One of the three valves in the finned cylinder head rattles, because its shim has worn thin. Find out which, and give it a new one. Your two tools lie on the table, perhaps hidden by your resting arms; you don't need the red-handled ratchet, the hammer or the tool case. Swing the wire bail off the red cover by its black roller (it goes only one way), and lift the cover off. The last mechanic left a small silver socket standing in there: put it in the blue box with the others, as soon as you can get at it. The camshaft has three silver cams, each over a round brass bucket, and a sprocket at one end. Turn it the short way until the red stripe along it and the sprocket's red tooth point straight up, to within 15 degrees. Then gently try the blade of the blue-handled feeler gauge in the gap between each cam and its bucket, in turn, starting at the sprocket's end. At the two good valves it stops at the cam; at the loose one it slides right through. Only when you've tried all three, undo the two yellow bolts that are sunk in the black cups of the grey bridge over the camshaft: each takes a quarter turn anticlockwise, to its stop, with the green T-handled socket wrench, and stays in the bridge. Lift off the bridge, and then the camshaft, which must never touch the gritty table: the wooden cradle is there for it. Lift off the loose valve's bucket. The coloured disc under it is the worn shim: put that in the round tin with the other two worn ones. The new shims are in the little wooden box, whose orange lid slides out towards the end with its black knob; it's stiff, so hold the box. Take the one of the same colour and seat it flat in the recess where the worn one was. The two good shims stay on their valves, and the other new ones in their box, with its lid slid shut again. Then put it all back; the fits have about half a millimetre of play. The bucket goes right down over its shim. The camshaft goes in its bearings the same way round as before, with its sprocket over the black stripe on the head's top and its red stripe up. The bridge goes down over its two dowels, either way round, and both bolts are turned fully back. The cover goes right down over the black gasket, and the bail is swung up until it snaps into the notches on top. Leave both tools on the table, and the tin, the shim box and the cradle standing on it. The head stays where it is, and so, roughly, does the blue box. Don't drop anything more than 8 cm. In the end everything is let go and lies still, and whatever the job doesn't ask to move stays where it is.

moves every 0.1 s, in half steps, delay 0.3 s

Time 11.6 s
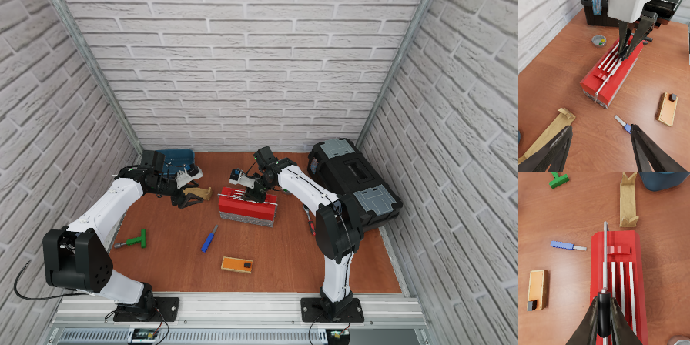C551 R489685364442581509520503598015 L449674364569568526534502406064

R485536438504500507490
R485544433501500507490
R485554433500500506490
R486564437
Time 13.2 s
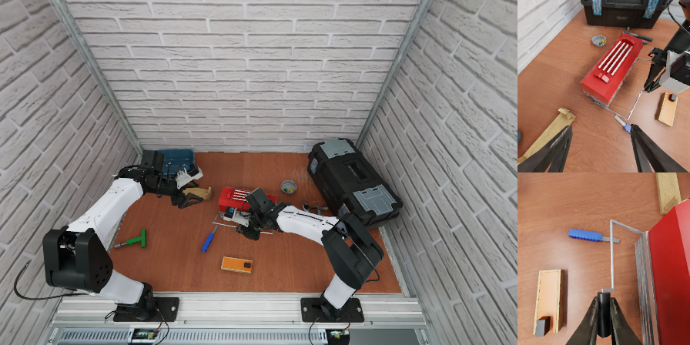C551 R484702341440579513520498598015 L449674364569568526534502406064

R495546483
R495542483
R497542484
R497542484
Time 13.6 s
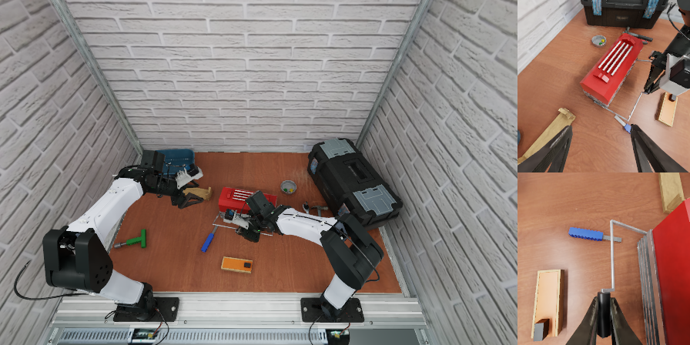C551 R484704341440579514520498598015 L449674364569568526534502406064

R497542484
R496536487
R498526491
R499514496
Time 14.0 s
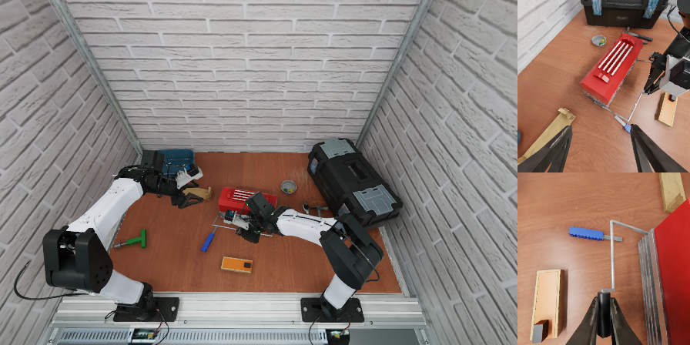C551 R484706340440578514520498598015 L449674364569568526534502406064

R499508499
hold
hold
hold
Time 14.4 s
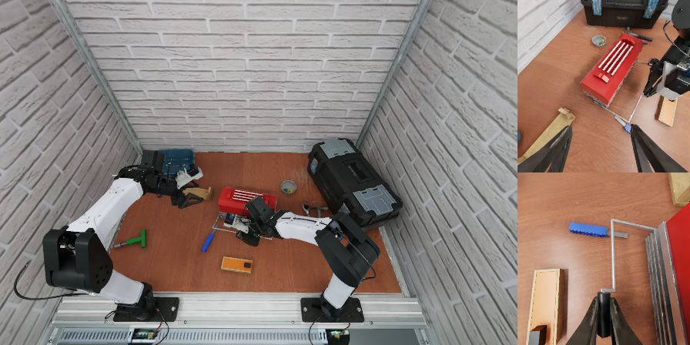C551 R484708339440579513520499598015 L449674364569568526534502406064

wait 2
R500500500500500500518
R500498500500500500518
R500498500500500500515
R506500503
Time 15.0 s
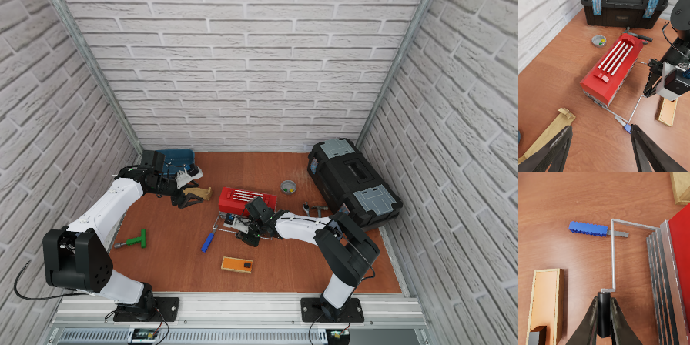C551 R484709339440579513520499598017 L449674364569568526534502406064

R507500505
R506500503
R504482504503502503500 L510496508500504503500
R500466506505500506500 L522492515501508507500
R504436504508506509500 L543486523501516513500
R506408503511512509500 L555480526503520519500
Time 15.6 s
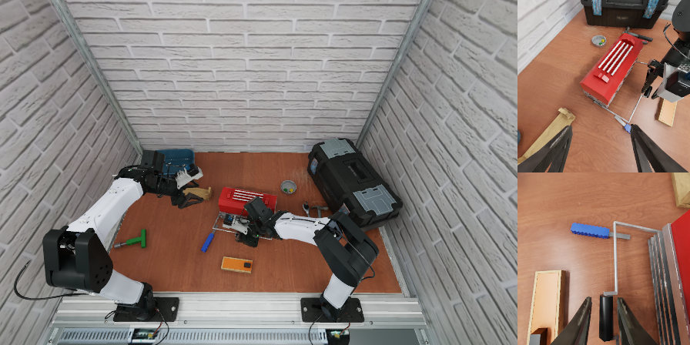C551 R483709338439578513519499598032 L450674364569568526534502406064

R508398503511514509500 L551482521503520519500
R521400500505522506500 L554490516502522523500
R529408490500528500500 L559496512500524524500
R530422486497528497500 L556498509500522524500
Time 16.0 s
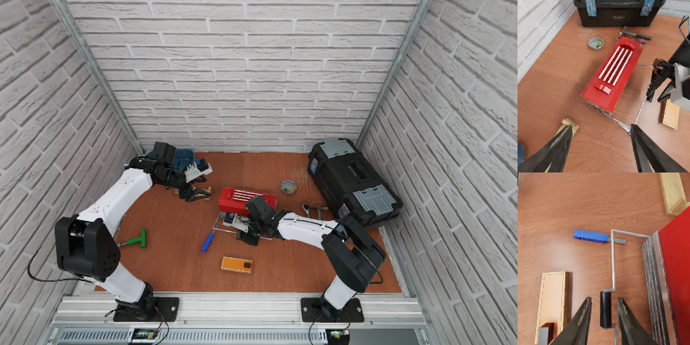C551 R483700338436575517522496597032 L459671370567571521524506403064

R536422483496532496500 L559504500501524526500
R546424483495536494500 L561506496501524528500
R546436483495532494500 L553506496501522526500
R551436481495532494500 L557514489501524526500
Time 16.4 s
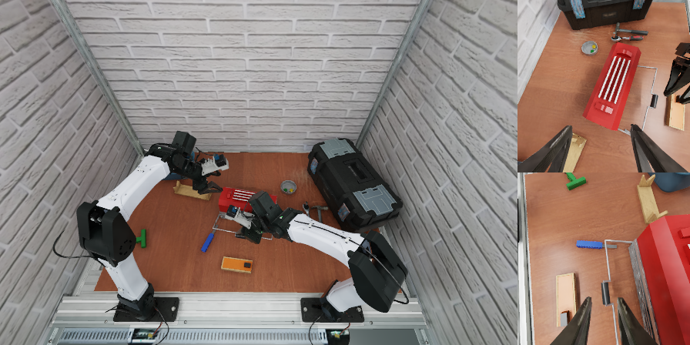C551 R487688337438575524533496594032 L470669373562577515510511401064

R552438480495534494500 L555522483500524527500
R548446481496530496500 L548522484500522527500
R549444480497528497500 L546530480499520525500
R549450483497528497500 L534536478497518524500
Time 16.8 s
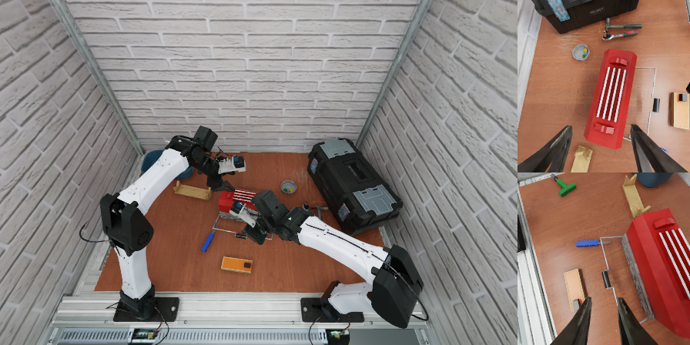C551 R492681334443577530544498590032 L481670374556582510497514401064

R546452483499526499500 L526536482496516522500
R535462488501520499500 L512526486498512518500
R532468490501516499500 L502528490496506514500
R529474493500516497500 L495528491495504512500
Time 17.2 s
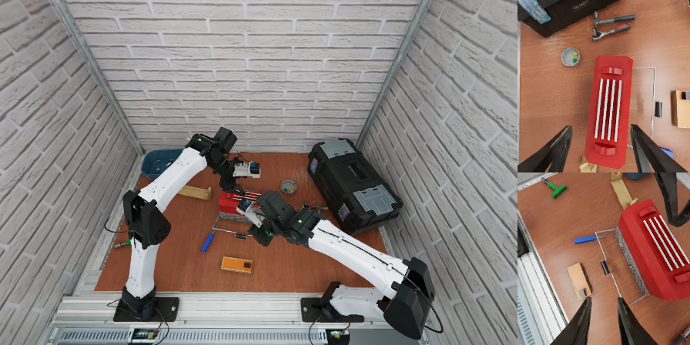C551 R499674330449579534555500583032 L492674372548588504483514402064

R527472494501514499500 L496530493494502511500
R523470496503512500500 L499532493492504510500
R519468497504510502500 L499528493492504510500
R514466498506508503500 L497522494494502508500
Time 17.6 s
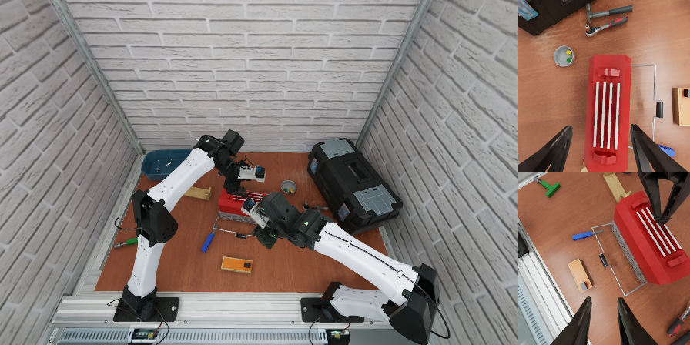C551 R502673329452580535560500580032 L493677372544590503480513403064

R513466499507508505500 L496518496495502507500
R511464498508506506500 L496520493494502505500
R510466499508506506500 L497518494494502505500
R508470500508504503500 L496518493494502505500
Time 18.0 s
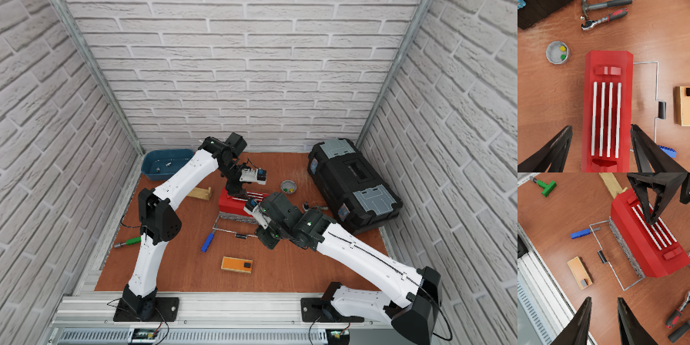C551 R504672328454581536562501578032 L493681372542591500479510403064

R507474502507504502500 L496514493496502504500
R506474503507504502500 L496508493
R506474503506504503500 L496506493
R504476502506504503500 L495506491
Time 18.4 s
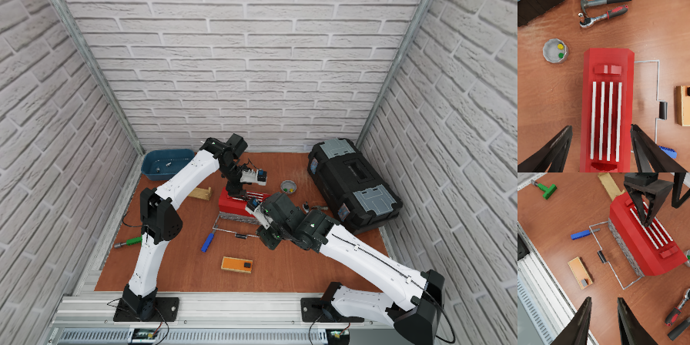C551 R505670327454581537563501578032 L494682372541591499479508403064

R504480502506504503500 L496506493
R504486502 L496506493
R501494501 L497506494
L499506496
